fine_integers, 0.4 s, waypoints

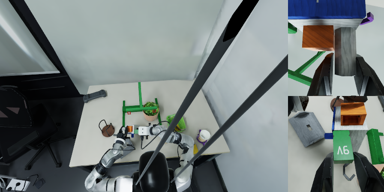R 296 46 204, 32 66 -68, 92 -4 40, 26. L 324 154 221, 96 -23 -15, 19 95 -24, 24. Camera -59 41 1023, 62 -3 -78, -6 -100 -1
29606,4640,20448,-17936,-20104,-11358,2601,32424,15386,22067,-89,17321,-3509,2397

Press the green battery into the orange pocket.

30080,5092,21989,-17674,-20057,-12118,0,32424,15386,22067,10,17347,-3566,0
